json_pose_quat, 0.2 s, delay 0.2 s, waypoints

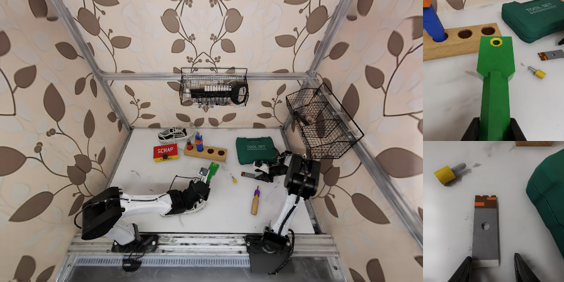R 354 -311 18, 20 68 -70, 97 -25 3, 46. L 254 -16 122, 75 -36 -55, -43 -90 0, 28. Camera -123 -57 912, 63 1 -77, 1 -100 -1
{"right": {"position": [0.354, -0.311, 0.018], "rotation": [0.226, -0.726, -0.569, -0.313], "gripper": 0.046}, "left": {"position": [0.254, -0.016, 0.122], "rotation": [0.107, 0.859, -0.193, 0.461], "gripper": 0.028}}

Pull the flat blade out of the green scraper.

{"right": {"position": [0.351, -0.306, 0.013], "rotation": [0.228, -0.723, -0.576, -0.304], "gripper": 0.001}, "left": {"rotation": [0.102, 0.860, -0.189, 0.462], "gripper": 0.000}}
